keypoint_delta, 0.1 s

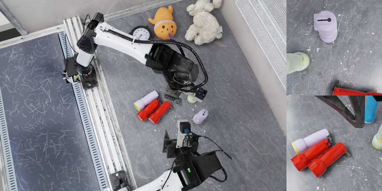R 120 843 133, -12 57 81, 99 8 10, 75. L 156 855 272, 41 87 -27, -54 0 -84, 65. Camera 1051, 0 95 31, 100 0 0

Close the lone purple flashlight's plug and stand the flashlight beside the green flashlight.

done
